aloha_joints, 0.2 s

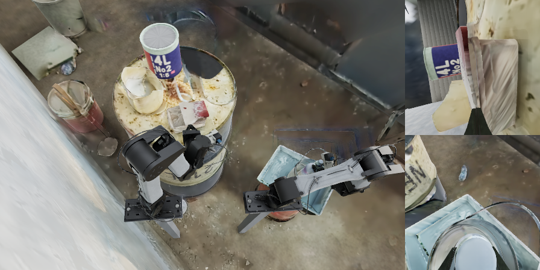R joints -81 157 71 -8 -55 -95, 190 -521 690, 80 18 -57, 21 -98 0, 34. L joints -49 98 15 57 -50 71, 300 70 943, 96 6 -29, -29 0 -96, 2. Camera -198 48 1816, 46 -3 -89, -6 -100 -1
[-0.862, 1.716, 0.261, 0.997, -0.872, 1.231, 0.02, -1.407, 2.741, 1.242, -0.143, -0.954, -1.661, 0.37]

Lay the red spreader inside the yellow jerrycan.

[-0.844, 1.520, 0.303, 0.753, -0.854, 1.197, 0.00, -1.407, 2.786, 1.258, -0.137, -0.953, -1.661, 0.00]
